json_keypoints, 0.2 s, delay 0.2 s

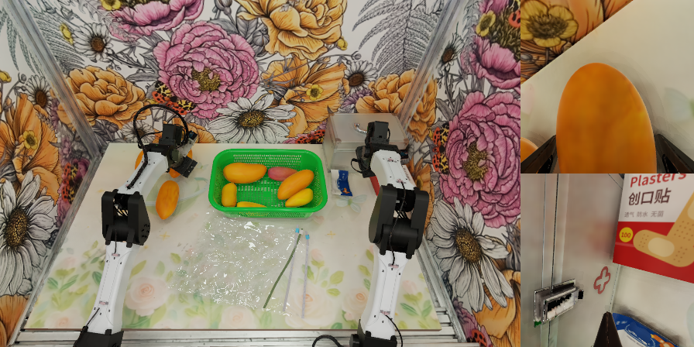R 578 -431 99, 57 -21 -79, -82 -17 -55, 0. L 653 236 33, 60 6 -79, -40 -84 -37, 90. Camera -136 -47 878, 65 -2 -76, -1 -100 1
{"right": {"points": [509.2, -405.1, 194.4, 586.1, -429.2, 104.9, 569.7, -432.5, 94.0]}, "left": {"points": [580.4, 228.1, 128.7, 630.7, 189.8, 12.9, 675.0, 281.4, 53.7]}}

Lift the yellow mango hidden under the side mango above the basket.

{"right": {"points": [509.3, -405.2, 194.4, 586.1, -429.2, 104.8, 569.7, -432.5, 93.9]}, "left": {"points": [534.8, 212.5, 198.6, 597.0, 179.7, 89.6, 630.3, 264.2, 127.6]}}
